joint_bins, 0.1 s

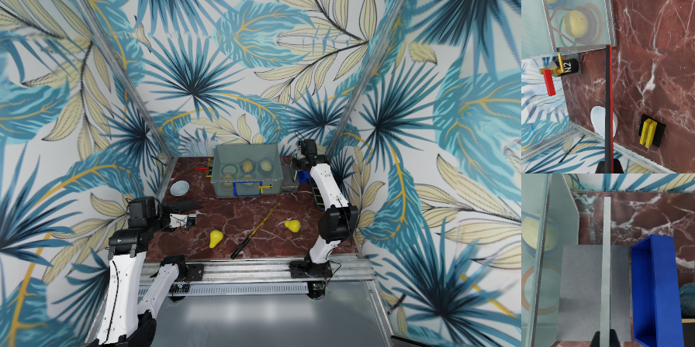R joints 6 100 99 -51 2 3, 465 -271 246, 61 2 -79, 3 -100 0, 5. L joints 5 40 61 -67 13 98, 195 281 263, 66 -17 -73, -72 10 -68, 5. Camera -105 -34 923, 60 -4 -80, -3 -100 3

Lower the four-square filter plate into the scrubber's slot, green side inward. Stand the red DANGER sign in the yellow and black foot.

128 123 121 135 128 128 0 125 135 131 125 118 129 0
